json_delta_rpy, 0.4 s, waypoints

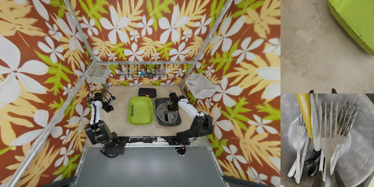R 264 -259 114, 5 1 -100, 8 -100 -1, 18. L 271 355 172, 27 -25 -93, -66 -76 1, 28. Camera -119 64 893, 63 0 -78, -1 -100 0

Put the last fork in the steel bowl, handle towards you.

{"right": {"position": {"x": -0.6, "y": -8.6, "z": -13.5}, "rotation": {"roll": -0.1, "pitch": -3.8, "yaw": -4.8}, "grip": 0.00}, "left": {"position": {"x": 0.1, "y": -0.3, "z": -0.1}, "rotation": {"roll": -0.1, "pitch": 0.0, "yaw": 0.0}, "grip": 0.29}}
